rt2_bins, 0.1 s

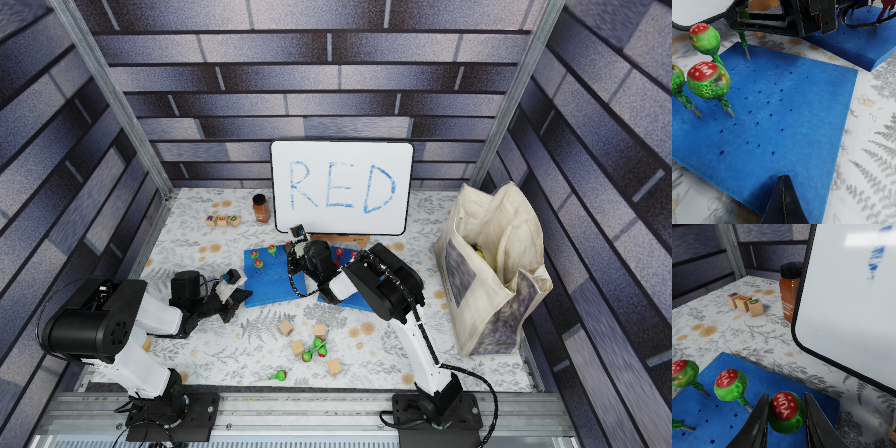R 432 72 72, 73 63 -27, 62 -78 -12, 27. L 293 181 30, 54 -68 -50, -80 -60 -5, 0. Camera -142 -76 873, 64 0 -77, 0 -100 0

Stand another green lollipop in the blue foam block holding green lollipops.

0 128 128 128 128 128 128 151 128 128 128 128 128 128 255
